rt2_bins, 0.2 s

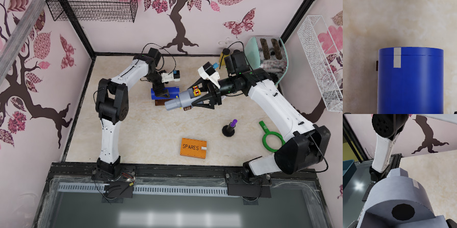R 230 -40 319, -22 95 -23, 95 15 -27, 73. L 427 75 88, 5 -47 -88, -99 -10 0, 89. Camera -130 20 875, 46 3 -89, 3 -100 -2

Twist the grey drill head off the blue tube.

0 128 128 128 128 128 128 169 118 142 140 121 111 122 12
